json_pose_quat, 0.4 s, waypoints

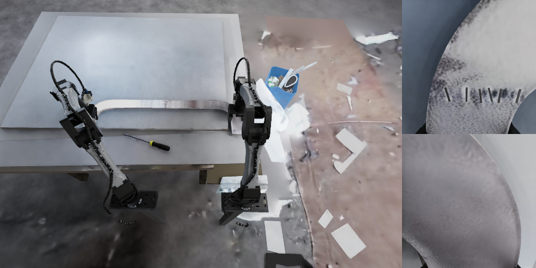R 420 -234 38, -11 1 -99, 4 -100 -1, 59. L 401 532 45, 9 0 -100, 2 -100 0, 57. Camera -181 -32 989, 47 -1 -88, 2 -100 2
{"right": {"position": [0.420, -0.234, 0.038], "rotation": [0.006, -0.998, -0.022, 0.056], "gripper": 0.059}, "left": {"position": [0.401, 0.532, 0.045], "rotation": [0.002, -0.999, -0.011, -0.043], "gripper": 0.057}}

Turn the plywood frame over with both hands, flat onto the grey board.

{"right": {"position": [0.432, -0.214, 0.120], "rotation": [-0.001, -0.989, -0.006, -0.146], "gripper": 0.019}, "left": {"position": [0.421, 0.552, 0.114], "rotation": [-0.006, -0.972, -0.003, -0.235], "gripper": 0.016}}
